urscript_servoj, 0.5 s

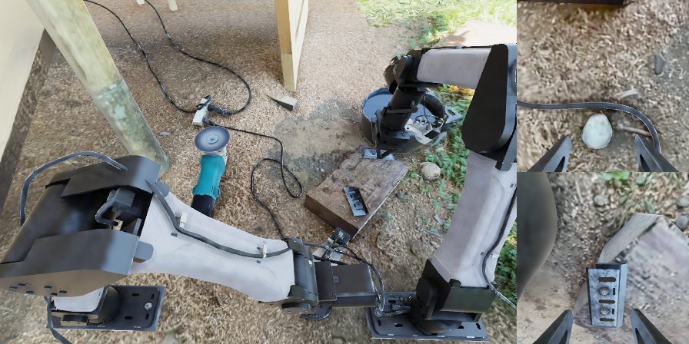R joints -2 120 94 -62 1 94, 405 -321 86, 3 -1 -100, -99 11 -3, 56. L joints -89 117 71 -27 -18 -47, 67 -109 34, 33 -27 -91, -64 -77 -1, 63. Camera -82 -4 600, 61 3 -79, 3 -100 -2
servoj([-0.0300, 2.0941, 1.6402, -1.0772, 0.0187, 1.6412]) # right
rq_move(98) # right
servoj([-1.5509, 2.0349, 1.2354, -0.4713, -0.3218, -0.8153]) # left
rq_move(80) # left

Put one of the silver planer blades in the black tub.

servoj([-0.0397, 2.1211, 1.6205, -1.0615, 0.0100, 1.6225]) # right
rq_move(101) # right
servoj([-1.5299, 2.0673, 1.2152, -0.4201, -0.2984, -0.7840]) # left
rq_move(82) # left
